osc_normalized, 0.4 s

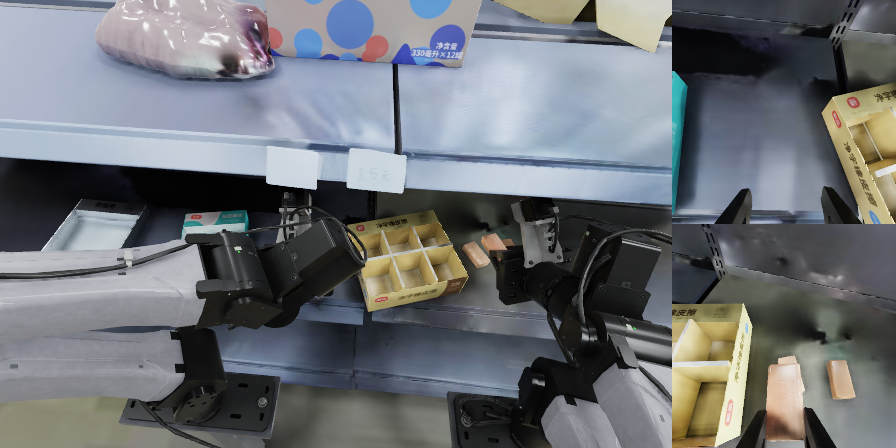R 228 -209 102, 82 19 -54, 26 -96 6, 26. L 196 102 99, 76 -6 -65, 2 -99 11, 49. Camera -125 41 574, 64 3 -77, 8 -100 2

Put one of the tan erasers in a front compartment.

[-0.060, 0.196, 0.039, 0.041, -0.007, 0.039, 0.51, -0.031, 0.286, -0.073, 0.103, 0.001, -0.103, -0.09]
